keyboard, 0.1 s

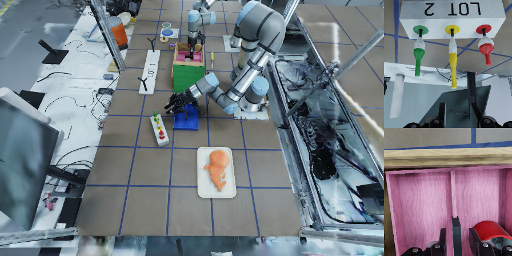R 26 903 1179, 0 100 0, -5 0 -100, 28. L -116 790 554, -81 49 -31, 36 0 -93, 33. Camera 1014, 3 87 48, 100 -3 0

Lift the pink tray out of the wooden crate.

R> f1 L> x1
